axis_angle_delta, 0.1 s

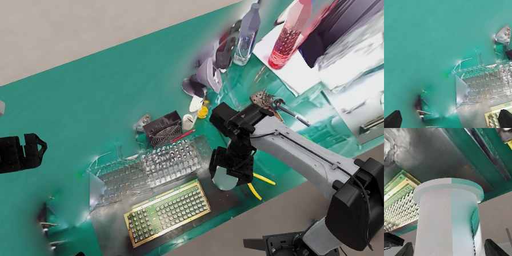R 204 -103 120, -33 23 -92, -39 -92 -9, 71. L 271 360 320, 48 1 -88, 3 -100 1, 94. Camera 56 9 817, 41 -4 -91, -11 -99 0

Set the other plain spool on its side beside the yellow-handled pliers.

right position: -0.6 -3.4 2.5; rotation: -0.47 -0.87 0.13 14.1; gripper: 3.0
left gripper: 9.5
